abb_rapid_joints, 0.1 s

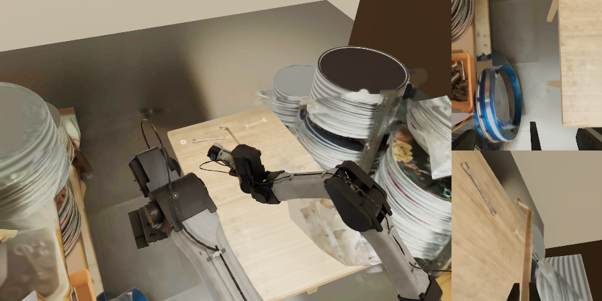R joints 30 137 96 22 44 -55, 596 -13 121, 94 -24 -23, 11 -42 90, 10. L joints 14 77 98 -83 6 11, 279 278 302, 48 0 -88, 1 -100 0, 92. Camera -154 320 933, 66 -25 -71, -35 -94 1
T_ROB_R: MoveAbsJ [30.5,136.9,96.4,22.1,43.6,-54.7], vmax, fine, tool0;
T_ROB_R: g_MoveTo 10.0;
T_ROB_L: MoveAbsJ [13.6,77.4,98.0,-82.9,6.3,11.1], vmax, fine, tool0;
T_ROB_L: g_MoveTo 92.2;

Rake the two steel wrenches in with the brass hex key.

T_ROB_R: MoveAbsJ [27.1,140.5,105.4,19.8,34.9,-71.1], vmax, fine, tool0;
T_ROB_R: g_MoveTo 0.0;
